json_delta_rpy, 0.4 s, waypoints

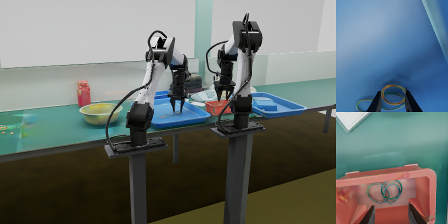R 268 -313 69, 18 -5 -98, -13 -99 3, 41. L 314 -75 22, 0 1 -100, -55 -83 -1, 29. Camera -957 515 455, 88 -37 -30, -39 -92 0

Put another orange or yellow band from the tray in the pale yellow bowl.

{"right": {"position": {"x": 15.7, "y": 68.6, "z": 29.1}, "rotation": {"roll": -4.3, "pitch": -4.8, "yaw": 23.6}, "grip": 0.61}, "left": {"position": {"x": 19.9, "y": 69.6, "z": 88.3}, "rotation": {"roll": -8.1, "pitch": -11.2, "yaw": 3.9}, "grip": 0.26}}
